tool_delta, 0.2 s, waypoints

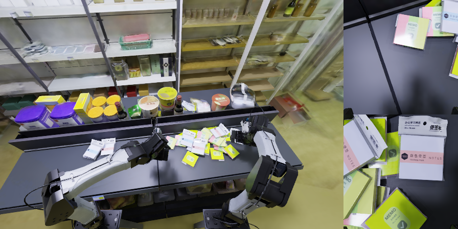R 398 731 424, 0 91 42, 98 8 -17, 92. L -78 674 331, 16 83 53, 98 -6 -20, 92. Camera 854, -1 76 65, 100 1 0

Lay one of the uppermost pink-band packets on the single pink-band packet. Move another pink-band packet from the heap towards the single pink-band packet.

R511513523502501504500 L510539514499505498500
